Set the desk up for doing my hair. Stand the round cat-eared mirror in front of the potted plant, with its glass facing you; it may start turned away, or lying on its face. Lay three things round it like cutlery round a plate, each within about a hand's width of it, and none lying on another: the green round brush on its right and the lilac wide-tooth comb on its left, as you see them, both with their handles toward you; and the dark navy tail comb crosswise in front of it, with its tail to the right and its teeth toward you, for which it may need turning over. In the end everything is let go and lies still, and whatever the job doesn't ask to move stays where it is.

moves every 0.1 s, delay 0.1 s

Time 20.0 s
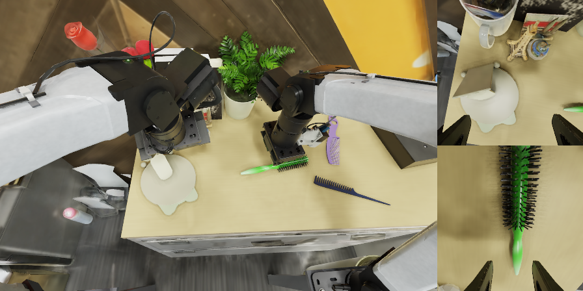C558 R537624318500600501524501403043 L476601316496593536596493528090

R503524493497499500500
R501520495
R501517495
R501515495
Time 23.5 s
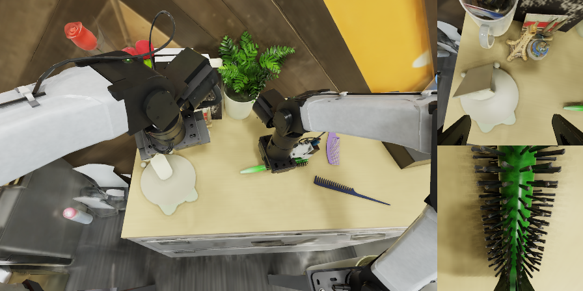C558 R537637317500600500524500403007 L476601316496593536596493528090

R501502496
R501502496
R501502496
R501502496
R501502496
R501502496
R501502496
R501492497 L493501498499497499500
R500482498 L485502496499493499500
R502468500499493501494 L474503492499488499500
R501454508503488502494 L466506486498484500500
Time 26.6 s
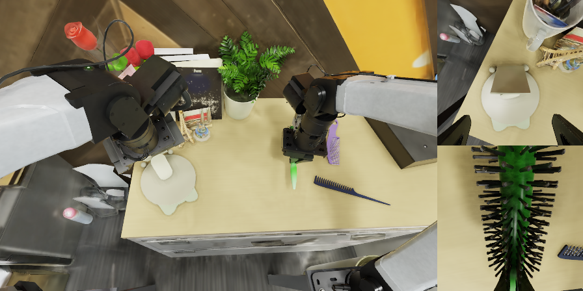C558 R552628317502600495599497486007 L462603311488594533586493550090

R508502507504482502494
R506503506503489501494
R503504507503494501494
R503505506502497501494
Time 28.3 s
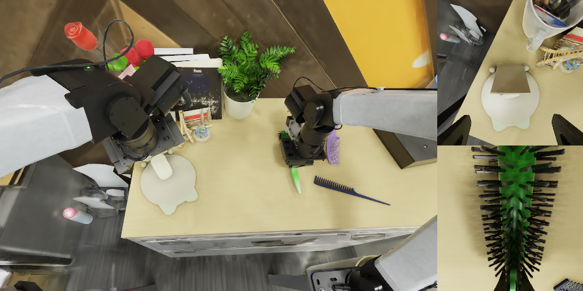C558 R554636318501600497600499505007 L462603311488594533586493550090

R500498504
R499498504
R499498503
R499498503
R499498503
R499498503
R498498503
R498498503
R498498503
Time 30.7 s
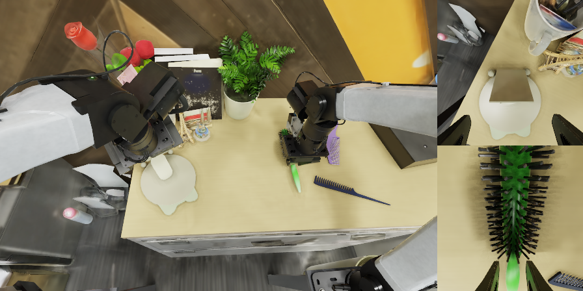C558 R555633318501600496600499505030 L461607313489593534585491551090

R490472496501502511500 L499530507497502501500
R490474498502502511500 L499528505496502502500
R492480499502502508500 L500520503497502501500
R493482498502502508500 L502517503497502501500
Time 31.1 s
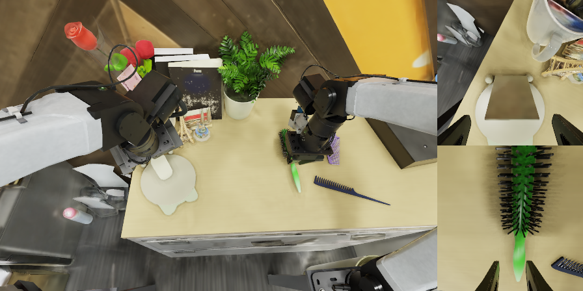C558 R553628317493600494600507503030 L460613315488593534585492551090

R493483497501502508500 L502515503
R493483496501502509500 L502516503
R492484496501502509500 L502516502
R492484495501502509500 L501516502
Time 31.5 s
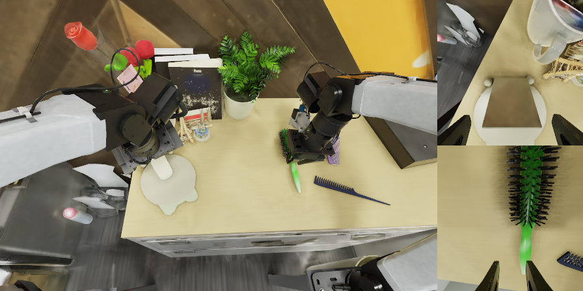C558 R551625316487599494599513502030 L460615316488593534586492551090

R493485494500502508500 L501516502
R494487494500502507500 L501515502
R496489496501502505500 L502513501
R497491497501501504500 L503511500
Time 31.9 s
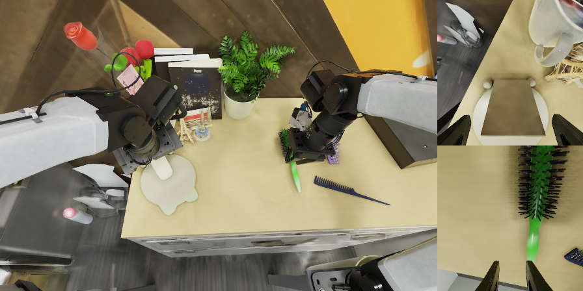C558 R549623315481598493598519500030 L459616317488593534586492551090

R499492497501501503500 L503510500
R500492497 L503510501
R500492497 L502508500
R499494497 L502505500
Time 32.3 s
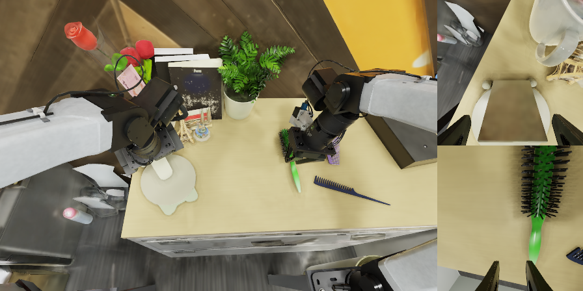C558 R549622315479598494598521500030 L459618317488594533586493551090

R500498497
R500501497
R501502497
R501502497
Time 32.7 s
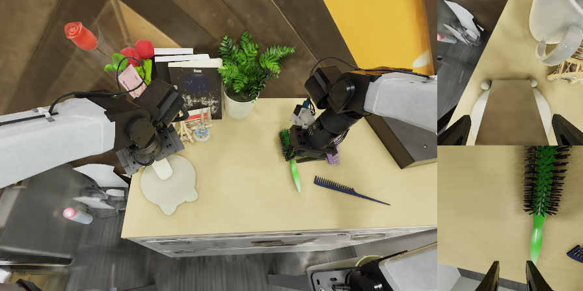C558 R549620315478597495597522500030 L460619317488594532586494550090

R501502498
R501502498
hold
hold
hold
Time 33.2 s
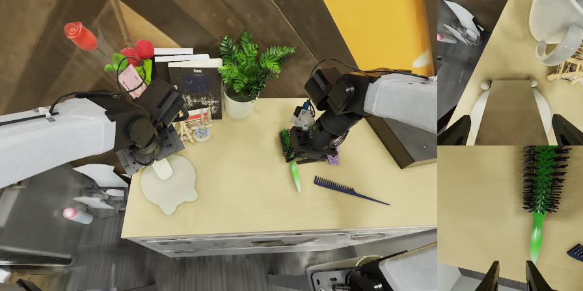C558 R549621314478597494598522500030 L460619317488594532586494550090

hold
L500499500501500500460
L500499500501500500460
L499499499500500500460
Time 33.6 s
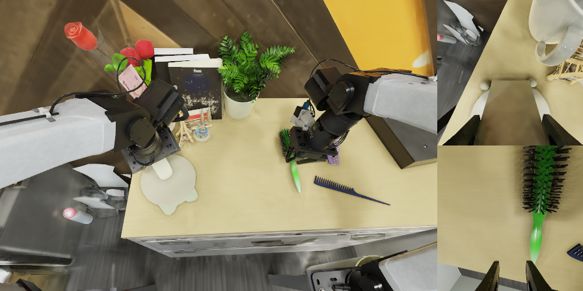C558 R549621314478597494598522500030 L460619317488594532586493550066

L499499499500500500460
L499499499500500500460
L499499499500500500460
hold
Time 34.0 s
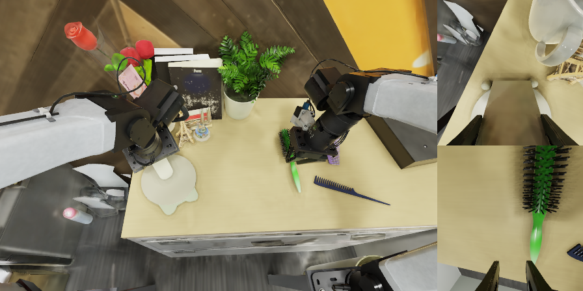C558 R549621314478597494598522500030 L460619317488594532586493550064

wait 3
R500496499498503504510 L500490500
R500491497497505509510 L501480500
R499486496496507514514 L513470503499500495490
R496481495496507517510 L527461508499501489490
R494485496497505515505 L531463515502500487490
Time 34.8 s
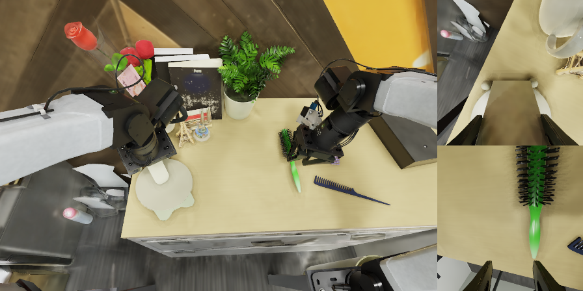C558 R551618312470595492595529492046 L459617314487596526586498550064

R493483496497505516510 L541468514500500483490
R493481494497505517510 L546476509495501482490
R494481495498504515505 L546481507495501482490
R494478493499504516510 L550481506494500480490
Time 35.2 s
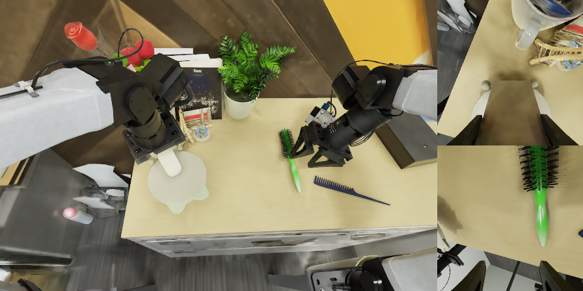C558 R551613310456589491589542482058 L468609316499597523586489550064

R494476490498505518510 L553480503492500479490
R495479492499504516505 L548481503493500481490
R494475488499504517500 L551481501492501480490
R493471483499505518500 L552480498490501479490
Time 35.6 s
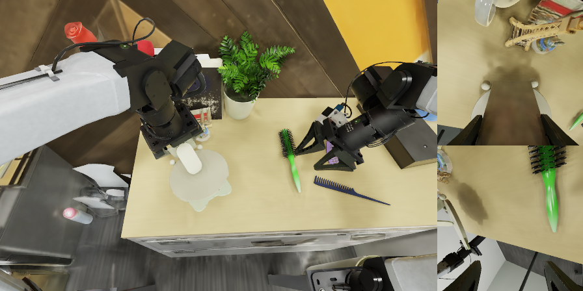C558 R551606307443582491580553473068 L479607316513598515584481551064

R494474485500504516500 L548481500492500481490
R487472491500503516500 L547480497491500481490
R483474493498501516500 L545479496491501481490
R482474495497501516500 L545478496491501481490
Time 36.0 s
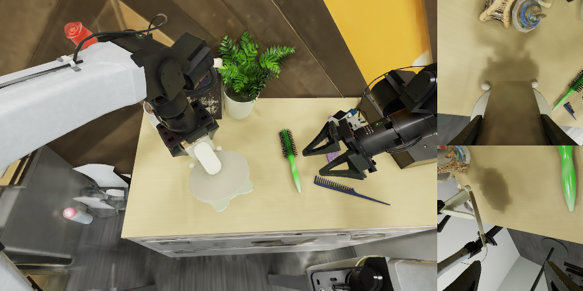C558 R550598301432572492570562465068 L490605316527596505581475552064

R486478500500501512500 L537480497493501485490
R486480505501500510500 L532481496494500487490
R486481507501499509500 L528482497495500488490
R486481509501499508500 L527482498495500488490
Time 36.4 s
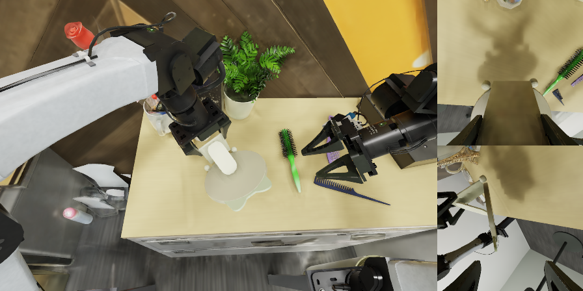C558 R546594299424564490563567460068 L497603314536593498579470554064

R486483510501499507500 L525483498495501489490
R486486509499498506500 L524484498496501490490
R487488509498498505500 L523484498496501490490
R488490509498498505500 L522483498496500490490
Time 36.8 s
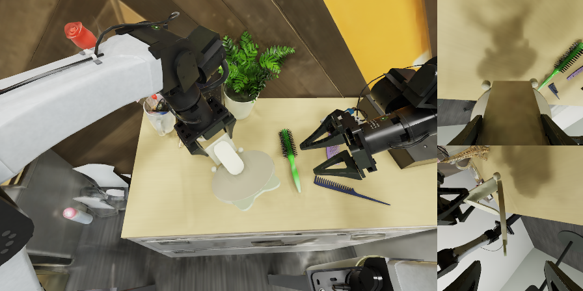C558 R544590299421561489559570460068 L501602314540591495578469555064

R488490509499499505500 L522483499496500490490
R490492508499499504500 L520484499497500491490
R492493508500499504500 L518485499498501492490
R493495508500499503500 L516486500499501493490
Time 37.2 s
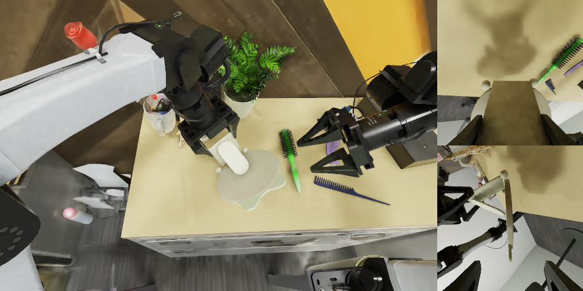C558 R542588300420559488558571459068 L503601313543590492576468556064

R494496508 L515486500499500494490
R494496507 L515486500499500494490
R495496508 L514486501499500494490
R496497506 L512489500500501494490
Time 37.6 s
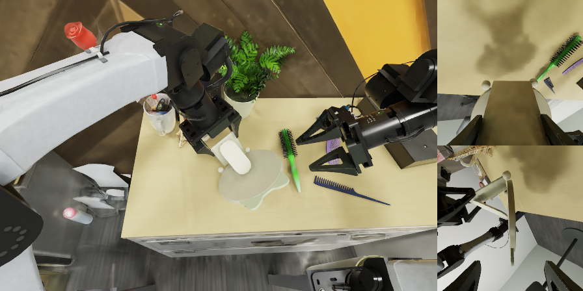C558 R541588300419558487557571459068 L504600313545589492576467556064

R497498503 L507493500499500496490
R498499501 L504497500
L503498501
hold
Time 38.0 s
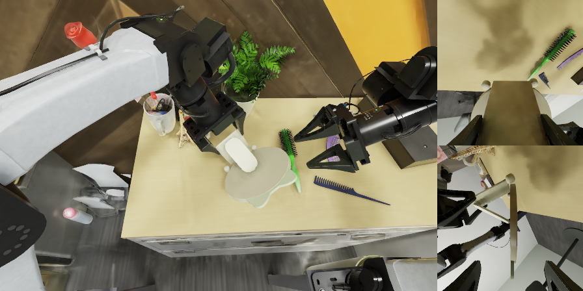C558 R540587301419556487556572459068 L506597313549587491575464556064

hold
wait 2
R494504499
R487508497
R482512493498500499500
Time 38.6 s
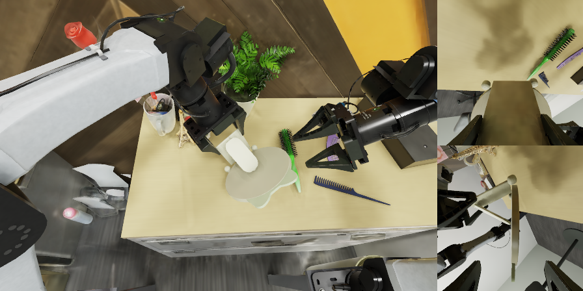C558 R539587302419557487557573461068 L507597313549587491574464557064

R482514487495501499500
R485511486495502499500
R489508487495503499500
R491507488495503499500
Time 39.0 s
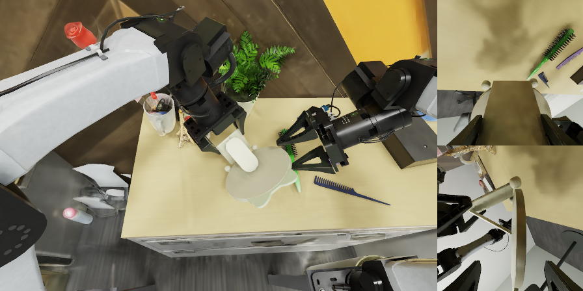C558 R533591302419557486558572462068 L507597313549587491574464557064

R493507489496502499500
R494507490497502500500
R496506490497502500500
R496506490497501500500
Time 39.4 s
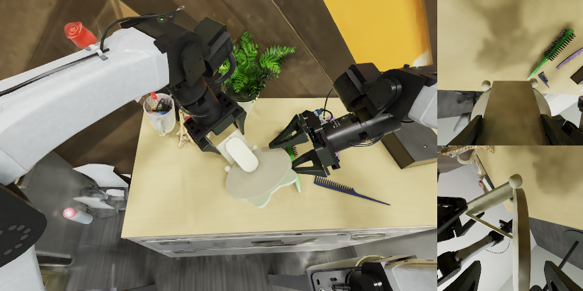C558 R529593301419557486558571460068 L507597313549587491574464556064

R495506490
R496506491
R499505491
R501503492
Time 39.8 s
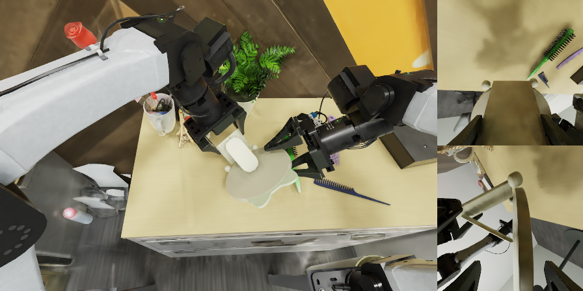C558 R527594300419557485558571459068 L507597313549587491574464556064

R501502492
R501502492
R502502492
R502502495
